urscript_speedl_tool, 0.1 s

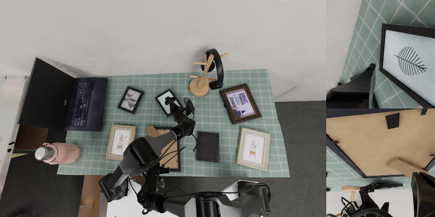R -110 823 -23, 7 73 68, -99 0 10, 0. L -32 841 257, -35 66 66, 35 75 -56, 96. Camera 893, -9 96 27, 100 9 0

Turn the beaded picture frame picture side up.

speedl(in_tool([0.000, 0.000, 0.000, 0.00, 0.00, 0.00]), a=5) # right
rq_move(255) # right
speedl(in_tool([0.002, 0.026, -0.036, 0.00, 0.00, 0.00]), a=5) # left
rq_move(8) # left
